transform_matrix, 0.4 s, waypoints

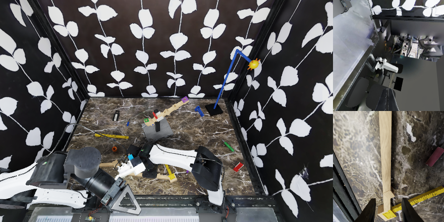R 138 18 73, 0 -2 -100, 99 -11 0, 38. L -66 29 411, -47 -82 -33, -11 -32 94, 0. Camera -118 -48 892, 64 -1 -77, 0 -100 1
right matrix: 0.110 0.994 -0.004 0.138 0.994 -0.110 -0.021 0.018 -0.022 -0.001 -1.000 0.073; gripper: 0.038
left matrix: 0.874 -0.107 -0.474 -0.066 -0.482 -0.321 -0.815 0.029 -0.065 0.941 -0.332 0.411; gripper: 0.000

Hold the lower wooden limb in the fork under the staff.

left matrix: 0.893 -0.404 -0.200 0.037 -0.239 -0.049 -0.970 0.030 0.382 0.914 -0.140 0.439
